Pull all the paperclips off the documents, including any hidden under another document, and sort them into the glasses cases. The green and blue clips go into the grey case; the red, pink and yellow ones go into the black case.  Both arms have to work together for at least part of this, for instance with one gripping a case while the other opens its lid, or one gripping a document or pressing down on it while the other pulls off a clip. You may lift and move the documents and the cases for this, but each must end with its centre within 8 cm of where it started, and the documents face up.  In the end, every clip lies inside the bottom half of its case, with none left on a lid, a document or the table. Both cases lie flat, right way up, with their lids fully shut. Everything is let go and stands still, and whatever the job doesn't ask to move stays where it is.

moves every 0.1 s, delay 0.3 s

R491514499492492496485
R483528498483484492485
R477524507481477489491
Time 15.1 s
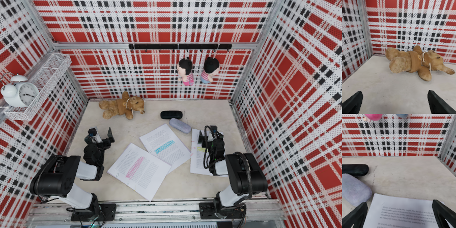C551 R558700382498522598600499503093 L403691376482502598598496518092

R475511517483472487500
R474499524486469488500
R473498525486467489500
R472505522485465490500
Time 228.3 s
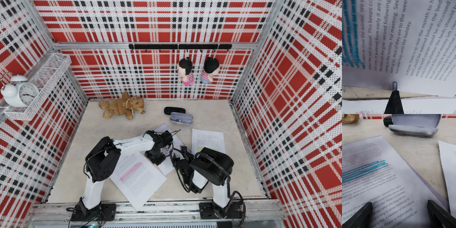C551 R517725358484541590599503516079 L481725342499600497573499432000

R503514495494499497500 L492496492498500502500
R503514495494499497500 L491495492
R503515495494499497500 L490494491
R503514495494499497500 L491492492
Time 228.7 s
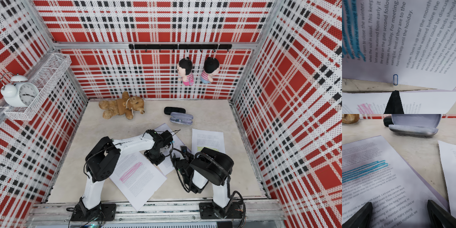C551 R517725358484541590599503516079 L479724341496600495573499432000

R503514495494499497500 L494488495
R503515495494499497500 L498486497
R503514495494499497500 L498487498
R503514495494499497500 L498489498
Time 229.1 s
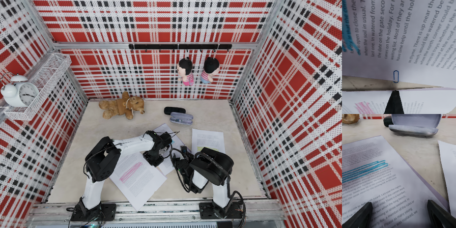C551 R517725358484541590599503516079 L477725339493600493573500432000

R503515495494499496500 L498490498
R503515495494499496500 L498490498
R503514495494499497500 L498490498
R503514495494499497500 L499491498
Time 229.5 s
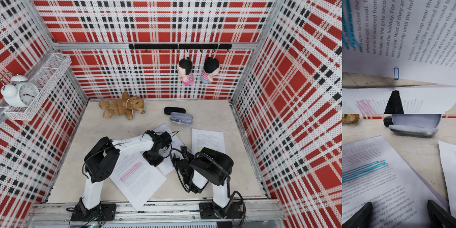C551 R517725358484541590599503516079 L477725339494600493573500432000

R503514495494499497500 L499495499
R503514495494500497500
R503514495494500497500 L499502499
R503514495494500497500
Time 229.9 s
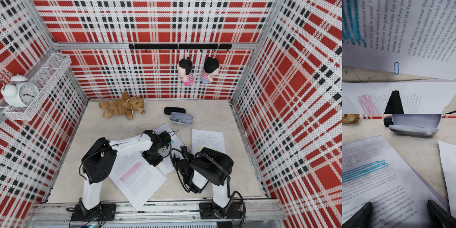C551 R517725358484541590599503516079 L477722338495600494573500432000

R503515495494500497500
R503514495494500497500
R503514495494500497500 L504501504501500499525
R503514495494500497500 L508501507502500497525
R503515495494500497500 L514500512504500496516
R503515495494500497500 L519500518505500494500
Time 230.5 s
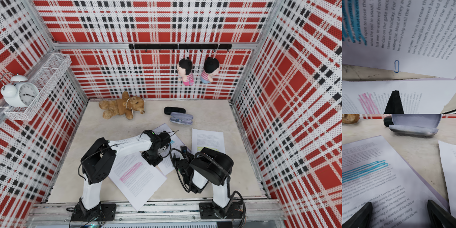C551 R517725358484541590599503516079 L476722338495600494573500432005

R503514495494500497500 L522500520506500493500
R503514495494500497500 L523502521506499493500
R503514495494500497500 L517509516504499496500
R503514495494500497500 L513514513503500497500
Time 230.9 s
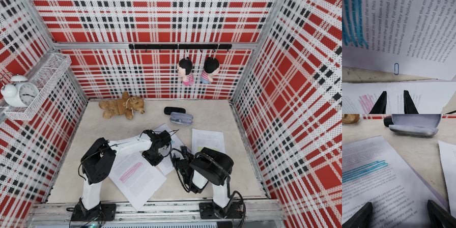C551 R517725358484541590599503516079 L478721340498600497573499432025

R503515495494500497500 L509518509
R503515495494500497500 L507520507501500499500
R503514495494500497500 L503522504
R503514495494500497500 L501523502499500502500
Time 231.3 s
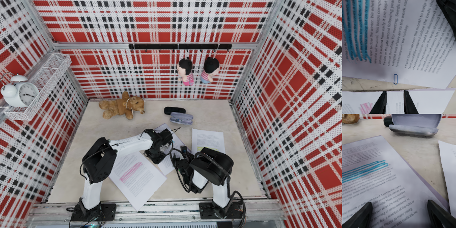C551 R517725358484541590599503516079 L482721343502600500573499432025

R503514495494500497500 L500520501
R503515495494500497500 L502517503
R503514495494500497500 L502514503
R503514495494500497500 L502512503
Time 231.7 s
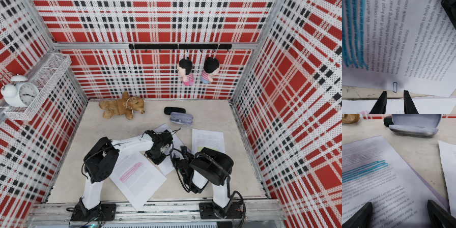C551 R517725358484541590599503516079 L482725343502600500573499432025

R503514495494500497500 L501512502
R503514495494500497500 L501511502
R503515495494500497500 L501511502
R503515495494499497500 L501509502
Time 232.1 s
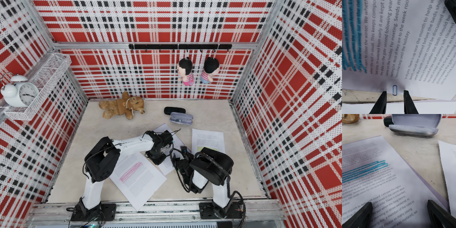C551 R517725358484541590599503516079 L482726343502600501573499432025

R503515495494499497500 L501506502
R503514495494500497500 L501505501
R503515495494500497500 L501505501
R503515495493500496500 L500505500
